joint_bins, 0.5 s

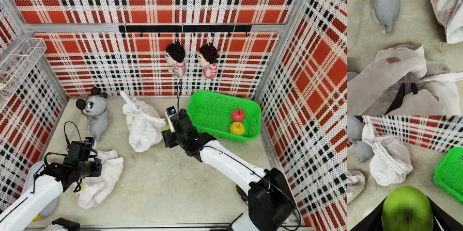R joints 36 88 66 -19 7 8, 369 -63 192, 68 34 -65, 43 -90 -2, 63. L joints -16 60 39 -37 -9 -12, 259 257 109, 53 -1 -85, -1 -100 0, 15. Camera -121 -64 889, 64 -1 -77, -1 -100 0

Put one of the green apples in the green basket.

92 130 137 119 123 123 143 129 127 128 128 128 129 180
